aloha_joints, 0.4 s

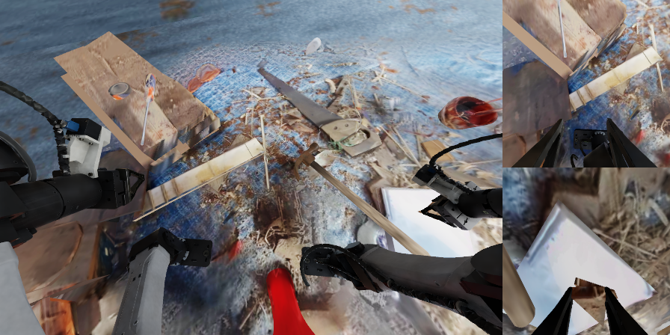R joints -59 92 63 -57 -4 -99, 158 -471 70, 10 -2 -100, 64 -76 8, 43. L joints 38 45 61 -81 16 31, 151 286 215, 50 3 -86, 5 -100 -1, 59. Camera 56 1 554, 37 5 -93, 6 -100 -3
[0.655, 0.780, 1.068, -1.406, 0.285, 0.539, 0.63, -1.033, 1.598, 1.091, -0.993, -0.072, -1.735, 0.47]

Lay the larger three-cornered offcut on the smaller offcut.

[0.655, 0.780, 1.068, -1.406, 0.285, 0.539, 0.64, -1.029, 1.600, 1.093, -0.991, -0.072, -1.732, 0.65]
